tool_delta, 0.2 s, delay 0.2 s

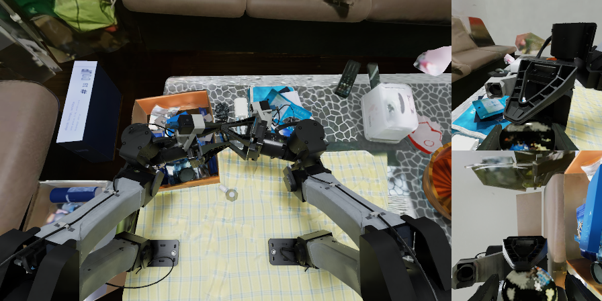R 2 482 225, -97 1 25, 0 100 -3, 64. L -6 473 217, 96 0 27, 27 0 -96, 47. Camera 698, 0 93 36, 100 0 0

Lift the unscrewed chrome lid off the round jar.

R500500500500500499500 L492499500501498498493
